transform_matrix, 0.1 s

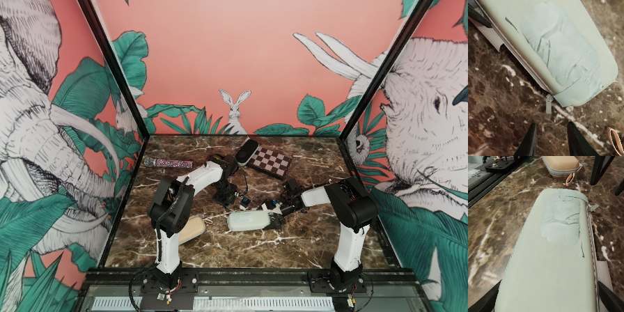R 233 -49 16, -23 86 -45, 97 25 -1, 83. L 278 93 56, -18 -23 -96, -84 55 2, 32. Camera -129 87 894, 63 -2 -78, 0 -100 2
right matrix: -0.098 0.969 -0.229 0.233 0.436 0.248 0.865 -0.049 0.895 -0.015 -0.447 0.016; gripper: 0.083
left matrix: -0.519 -0.836 -0.177 0.278 -0.803 0.548 -0.232 0.093 0.291 0.022 -0.956 0.056; gripper: 0.032

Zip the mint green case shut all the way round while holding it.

right matrix: -0.100 0.970 -0.223 0.234 0.451 0.244 0.858 -0.050 0.887 -0.015 -0.462 0.014; gripper: 0.042
left matrix: -0.522 -0.836 -0.167 0.279 -0.802 0.548 -0.238 0.089 0.291 0.009 -0.957 0.043
